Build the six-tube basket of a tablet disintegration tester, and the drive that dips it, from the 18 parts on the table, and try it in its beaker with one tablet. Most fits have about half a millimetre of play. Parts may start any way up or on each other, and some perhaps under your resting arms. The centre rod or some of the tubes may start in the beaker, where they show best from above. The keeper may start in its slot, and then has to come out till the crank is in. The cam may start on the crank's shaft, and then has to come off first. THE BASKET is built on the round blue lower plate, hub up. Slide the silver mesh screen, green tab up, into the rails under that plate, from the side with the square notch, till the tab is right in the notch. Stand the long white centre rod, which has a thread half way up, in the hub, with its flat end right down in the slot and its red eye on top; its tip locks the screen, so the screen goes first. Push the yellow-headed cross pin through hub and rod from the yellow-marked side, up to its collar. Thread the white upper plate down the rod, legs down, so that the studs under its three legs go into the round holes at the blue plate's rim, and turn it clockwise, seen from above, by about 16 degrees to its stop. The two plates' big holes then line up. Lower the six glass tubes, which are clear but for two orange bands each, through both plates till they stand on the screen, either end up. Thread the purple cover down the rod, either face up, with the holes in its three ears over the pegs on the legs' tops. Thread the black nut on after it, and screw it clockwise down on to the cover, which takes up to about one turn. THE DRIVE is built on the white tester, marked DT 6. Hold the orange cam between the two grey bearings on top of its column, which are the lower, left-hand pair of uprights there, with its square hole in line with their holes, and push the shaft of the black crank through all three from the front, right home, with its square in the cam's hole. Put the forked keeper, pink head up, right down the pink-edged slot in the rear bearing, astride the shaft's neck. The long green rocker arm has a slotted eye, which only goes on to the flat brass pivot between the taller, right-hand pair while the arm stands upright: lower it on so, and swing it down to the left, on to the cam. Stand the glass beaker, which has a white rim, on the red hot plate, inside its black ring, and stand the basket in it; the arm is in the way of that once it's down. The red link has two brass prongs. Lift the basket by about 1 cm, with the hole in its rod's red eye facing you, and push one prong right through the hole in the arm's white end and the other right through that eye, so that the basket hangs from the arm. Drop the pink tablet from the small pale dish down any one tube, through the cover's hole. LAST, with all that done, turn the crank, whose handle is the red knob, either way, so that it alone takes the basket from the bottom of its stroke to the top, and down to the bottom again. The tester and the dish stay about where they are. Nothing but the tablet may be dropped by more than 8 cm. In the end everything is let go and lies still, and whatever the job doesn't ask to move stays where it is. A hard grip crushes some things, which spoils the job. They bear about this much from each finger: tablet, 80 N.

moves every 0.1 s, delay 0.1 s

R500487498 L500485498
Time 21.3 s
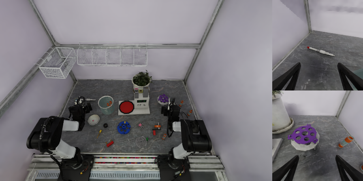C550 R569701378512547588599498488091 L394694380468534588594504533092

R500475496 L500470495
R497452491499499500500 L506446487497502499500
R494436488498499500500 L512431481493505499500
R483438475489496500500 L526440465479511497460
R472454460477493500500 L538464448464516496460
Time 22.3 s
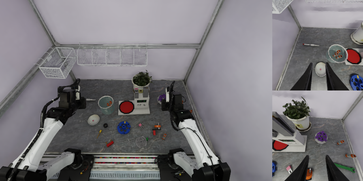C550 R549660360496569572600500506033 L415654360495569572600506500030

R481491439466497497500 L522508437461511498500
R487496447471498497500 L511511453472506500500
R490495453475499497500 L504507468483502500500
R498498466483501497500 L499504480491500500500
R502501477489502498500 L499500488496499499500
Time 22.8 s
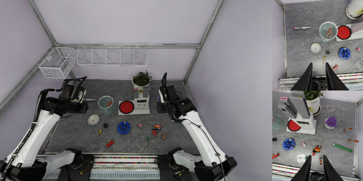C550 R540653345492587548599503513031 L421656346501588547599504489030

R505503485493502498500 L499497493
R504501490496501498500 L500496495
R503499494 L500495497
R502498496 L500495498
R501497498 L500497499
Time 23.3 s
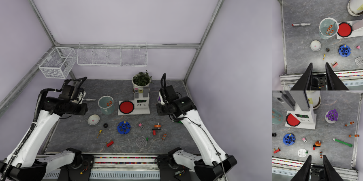C550 R541655342494590543599502511031 L421655344502589545599503490030

R501497499
hold
hold
hold
hold
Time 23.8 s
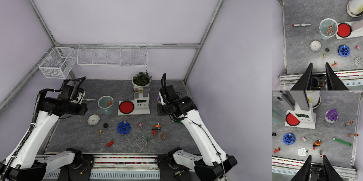C550 R541654342494590543599501511031 L420655344502589546599503490030

hold
R499513497499503497500
R498525493499507493500
R496547487501511488500
R498560484506515484500
R500565484517517484500
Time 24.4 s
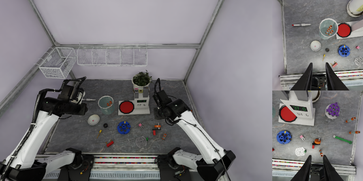C550 R538667336506592539599489509031 L420655344502589546599503490030

R501563487527517486500
R500560491537514493500
R499555495543511499500
R497545499544507507500
R495536502542504512500
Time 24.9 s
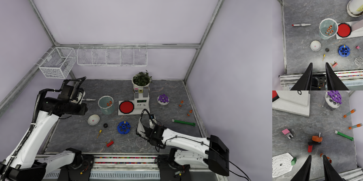C550 R537698325524572565595468500031 L421655344502589546599503490030

R494523504536502515500
R494515504529501515500
R496503506520502513500
R499497506514503510500
R502494506509503506500
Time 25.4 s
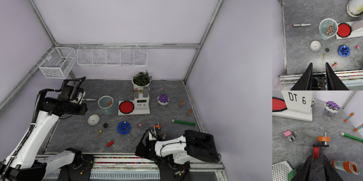C550 R534707325517554583598480494031 L421655344502589546599503490030

R505496504506501501500
R507498502504501498500
R509499502504500497500
R509499501503500497500
R507500501502500497500
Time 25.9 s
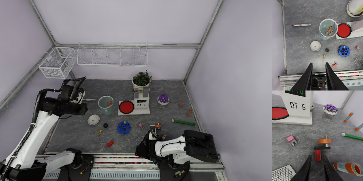C550 R534706326516549586598484491031 L421655344502589546599503490030

R502499500
hold
hold
hold
hold
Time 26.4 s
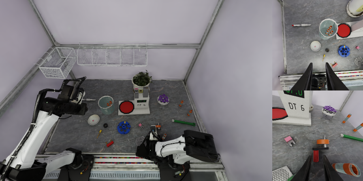C550 R535706326516548586598484490031 L421655344502589546599503490030

hold
hold
hold
hold
R502510504
R504519507
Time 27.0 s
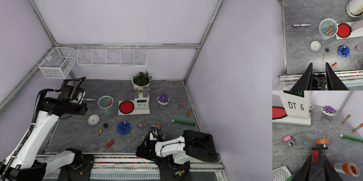C550 R535706326516548586598483491031 L421655344502589546599503490030

R504525509
R500524510
R493519509500499504500
R492516507499499505500
R496512504498499503500
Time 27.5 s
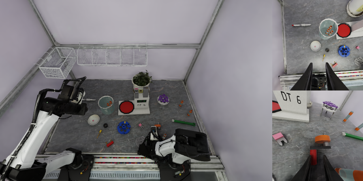C550 R537713329518547587598482490031 L421655344502589546599503490030

R497509502498499502500
R495505501498499503500
R497505501498500502500
R498504500
R499504500
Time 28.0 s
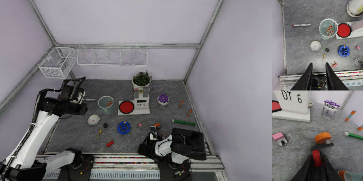C550 R537715330517546587598483490031 L421655344502589546599503490030

R499504500
R500503500
R500502500
hold
R501501500499500500470
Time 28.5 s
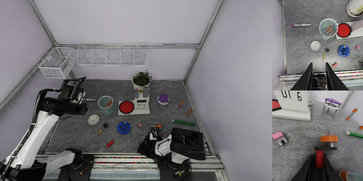C550 R536716330516548586598483490031 L421655344502589546599503490030

R501500500500500500470
R501500500500500500484
R501500500500500500485
R501500500500500500485
hold
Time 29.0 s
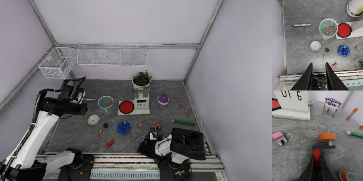C550 R536716330516548586598483491016 L421655344502589546599503490030

hold
hold
hold
R500488499 L512500503503506496491
R500476499 L525501507506511491491
R499465500 L546500511513520482495
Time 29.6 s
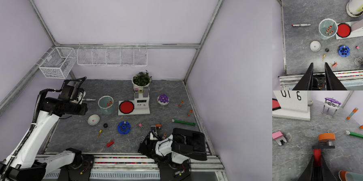C550 R537714329516549586598484491016 L423657344505589546599501487022

R498461501 L561495514519527476500
R500461500500500496490 L572490517524533472500
R503461500500499494490 L578485521528537470500
R493457505496499496490 L581482523530539470500
R483452510493498499490 L582478523532541470500
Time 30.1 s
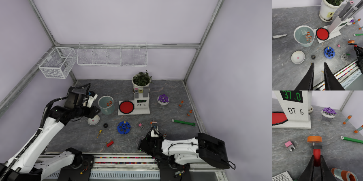C550 R536699330515550585599487491016 L445663348546572551585479453022

R470447516489497502490 L582472522535542471500
R463447517487495503490 L581471521536542471500
R460449517485494503490 L578470518537542472500
R459452516484493503490 L574467514538542473500
R459454515483493504490 L565465510538539475500
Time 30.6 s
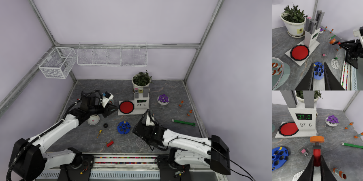C550 R523678338510563577600493493016 L474666356585539534546476414022

R459453515483493505490 L556465506536535477500
R461455513484494505490 L542464502532528481500
R463458511485494505490 L533461501529523483500
R471468507487495504490 L519463499523516487500
R478475504489495503490 L510470498516510491500
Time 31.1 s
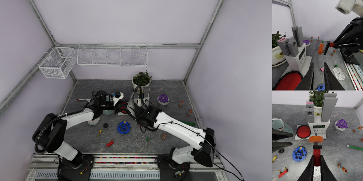C550 R509660345501575566600500498016 L490664358598516513515492401022

R487487500493497502490 L504478497511506495500
R492493499496497501490 L503483499508504496500
R495496499 L503485500507504497500
R495495501 L503485500507503497500
R494493503 L502489500505503498500
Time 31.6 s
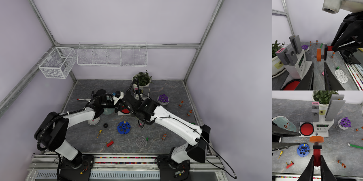C550 R506657345499581559600500501016 L492659358599510509509501400022

R493493504502500503490 L501495500502501499500
R493493504502500503490
R495495503
R496496502
R497497502
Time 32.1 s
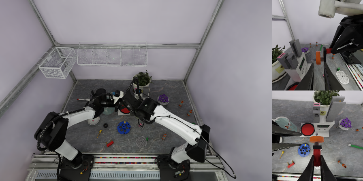C550 R505656345498581559600502502016 L492657358599508508507503400022

R497498502
R498499501
hold
hold
hold
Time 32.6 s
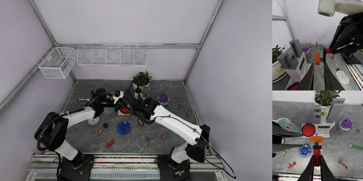C550 R504655346497580560600503502016 L492657358599508508507503400022

hold
L509502502497500501500
L518503504493499502500
L522504505493499503500
L519506505492498503500
L514507504494498503500
L511507504495498502500
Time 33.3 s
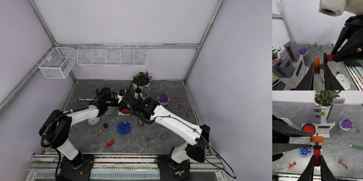C550 R504655346497580560600503502016 L500657358599510506506500400022

L507507503496498502500
L503506502496498502500
L500504502497498501500
L499503501497498501500
L499503501
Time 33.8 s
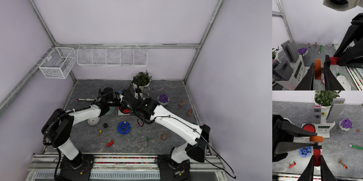C550 R504655346497580560600503502016 L502658359599511506507498400022

L499503501
L499502500
L499502500
L500502499
hold
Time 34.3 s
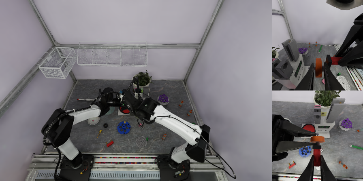C550 R504655346497580560600503502016 L502659359599511508508497400022

L500501499500501500478
L499500499500501500478
L499500499500500500486
L499500500500500500486
L499501500500500500486
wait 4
L499501502
L499501505
L499500506
L499501509
L499501512
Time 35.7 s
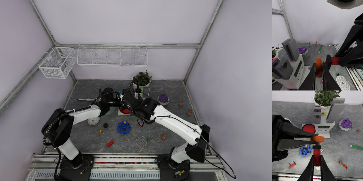C550 R504655346497580560600503502016 L502659359599512507508496400014

L498501513
L498501513
L498501513
L499501513
L499501513
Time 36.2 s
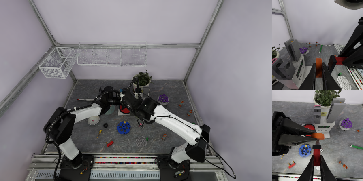C550 R504655346497580560600503502016 L502659362599511507507496400014

L498500514
L498500512
L498500513
L499500513
L499500512
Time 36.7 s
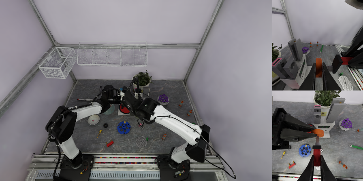C550 R504655346497580560600503502016 L501659365599512507508495400014

L498500513
L498500513
L498500513
L499500510
L499498507
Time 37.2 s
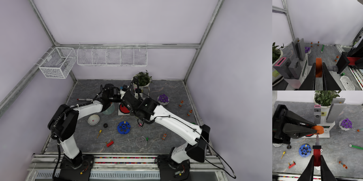C550 R504655346497580560600503502016 L501660368599512507508494401014

L499497505503501500490
L499497505503501500490
L499497505503501499490
L499497505
L499497504
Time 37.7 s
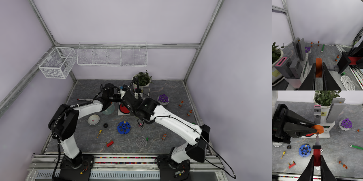C550 R504655346497580560600503502016 L501660369599512507508494400014

L500496502
L501496501
L501497501
L500498501
hold
